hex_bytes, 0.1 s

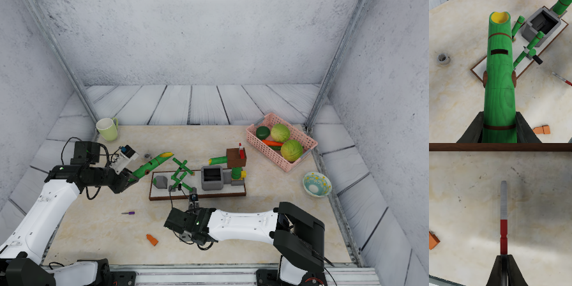R -83 812 287, -20 91 37, 98 16 15, 7. L -291 678 420, 47 76 46, 74 -6 -67, 34. Camera 881, 0 76 65, 100 0 0

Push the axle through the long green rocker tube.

8557DC7908907C8860FFF87784F84576B801870FFF
